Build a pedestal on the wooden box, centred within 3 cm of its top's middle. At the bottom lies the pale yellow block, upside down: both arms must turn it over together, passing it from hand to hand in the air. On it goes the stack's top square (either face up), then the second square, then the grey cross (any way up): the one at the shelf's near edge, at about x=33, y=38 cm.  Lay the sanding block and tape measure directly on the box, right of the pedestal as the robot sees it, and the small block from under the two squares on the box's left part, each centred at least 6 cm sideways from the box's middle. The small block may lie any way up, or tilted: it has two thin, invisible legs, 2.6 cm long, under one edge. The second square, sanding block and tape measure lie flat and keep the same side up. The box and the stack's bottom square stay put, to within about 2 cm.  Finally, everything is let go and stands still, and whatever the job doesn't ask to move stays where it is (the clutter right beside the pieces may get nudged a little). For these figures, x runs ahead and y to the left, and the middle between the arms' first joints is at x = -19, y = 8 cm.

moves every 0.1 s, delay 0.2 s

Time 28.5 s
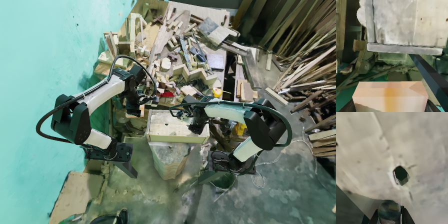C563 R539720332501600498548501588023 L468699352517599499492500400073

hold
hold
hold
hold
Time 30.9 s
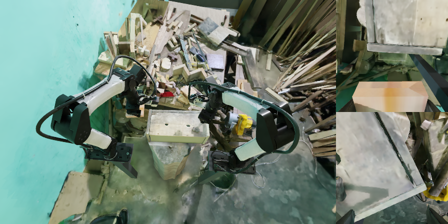C563 R552711350490599506552499586080 L468699352517599499492500400073

R512499542505493511500
R511499542505493511500 L511502499
R512498543505493511500 L522503497500500501490
R512498543505494511500 L529504495500499502490
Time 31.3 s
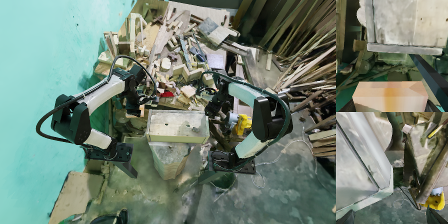C563 R559713362482598508550502586080 L468699352517599499492500400073

R513498543505494511500 L537502499502498503490
R513499544506494511500 L541501500503496504490
R513499544506494511500 L544502500503495504490
R506497532505495509500 L530501502503494503490
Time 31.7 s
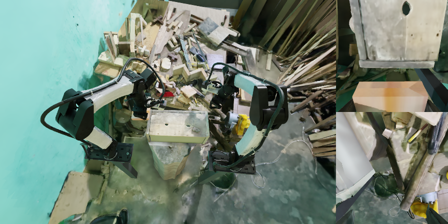C563 R566715374474596509548505587080 L477701349513599495488497401073

R506497531504496509500 L530501503503494503490
R508497534504496509500 L535501502504495503490
R514499541504497510500 L543503499503497504490
R509499528503497509500 L530502500503497503490
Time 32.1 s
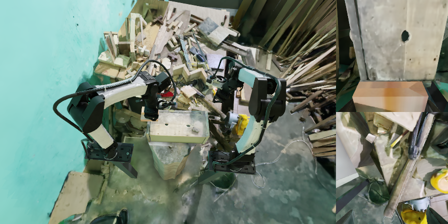C563 R572717385468594512546504589080 L488702348508600496490497401073

R508499528504497509500 L529503500503496504490
R509499532504496509500 L533504500503496504490
R514501540504497510500 L541506497503497505490
R509501528503497509500 L527505498502497504490
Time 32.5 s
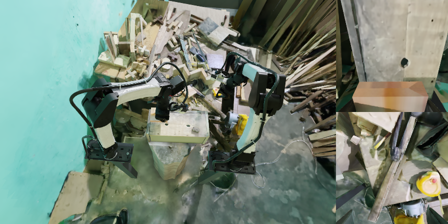C563 R577719394462591513544506589080 L500704347505600498490498401073

R508505527504497508500 L525507499502497503490
R508508530504497508500 L526509500502497503490
R512512536504498509500 L532512498502498503490
R509523526502498507500 L525517496502498502490
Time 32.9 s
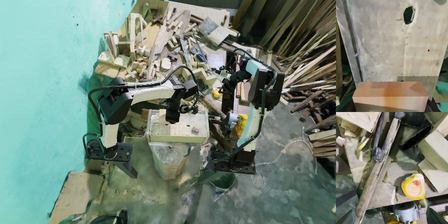C563 R583722403457589514543506590080 L510707346501600498490498400073

R504527518502498506500 L519517498502498501490
R499525512502498505500 L514514501502497500490
R497521511503499504500 L513511503503498499490
R497515510504499503500 L511508502503498499490
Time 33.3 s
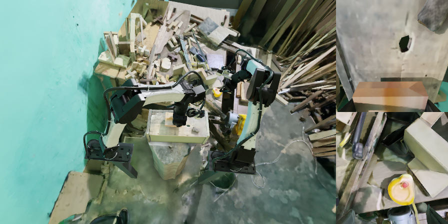C563 R587731409453587513542509590080 L517712344497600497491497400073

R497512508503500503500 L510506502503499499490
R496513503501500504500 L509506502
R495515500499500504500 L509505503
R494513498499500504500 L508503503
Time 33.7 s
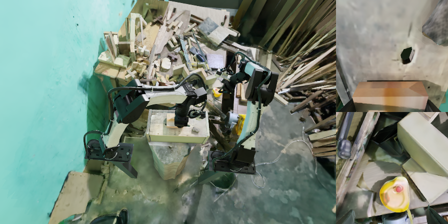C563 R587736412453587516541505591080 L519715344497600497492497400073

R495512498499500504500 L508503502
R495512498499500504500 L509503502
R494514497499500504500 L509504502
R494516496499500504500 L509505502
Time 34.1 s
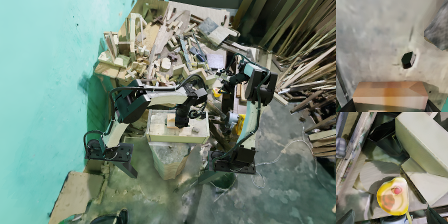C563 R587738413453587517541504591080 L519716344497600497492497400073

R494513495498500504500 L508505502
R494510496498500504500 L507505502
R494508497498500504500 L507505502
R494507497498500504500 L506505502
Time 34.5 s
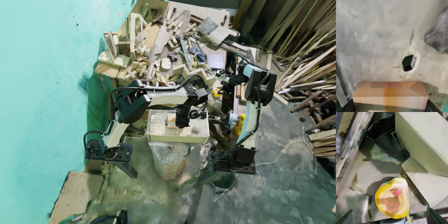C563 R587740413453587518541504591080 L520716344497600498492498400073

R494507497498500504500 L506505502
R495506497499500504500 L506505502
R495504498499500504500 L505505501
R497502499 L503505500
L502505500
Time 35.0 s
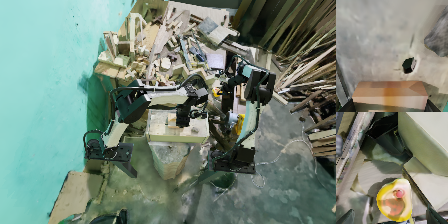C563 R587742412451586517541506591080 L521716345498600498492498400073

L502505500
L502505500
L502505500
L502505500
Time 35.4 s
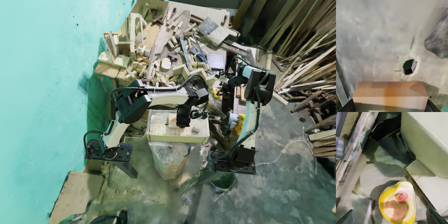C563 R586742412449585516541507591080 L521716345498600499492498400073

L502505500
R500499501 L501505500
R501499502 L501505500
R500499501 L501505500
L501505500
R501499501 L501505500
L500505500
L501505500
L501505500
L501505500
L500505500
L500505500
L500505500
R500502503502500502494 L500503500
R500505505504499505494 L500500500
R499511506505499507500 L501500500
R498516505505499508500
R496519504504499506500 L500501500500500501519
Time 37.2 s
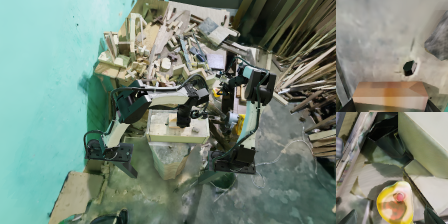C563 R586743412448583518541506591074 L522716345498600499492499400073

R496520502504499504500 L499501500500500500519
R495518500503499503500 L499500499500500500514
R495516496 L498496500
R495515492499499502500 L498496500
